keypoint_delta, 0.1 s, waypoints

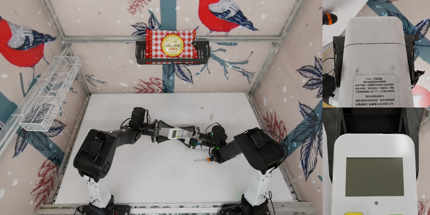R 96 752 459, -95 3 31, 20 -71 68, 54. L 49 729 448, 98 19 -4, 17 -73 66, 54. Camera 885, 0 77 64, 100 0 0

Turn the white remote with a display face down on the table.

R500499500494520485507480521 L500500500498511491501492506
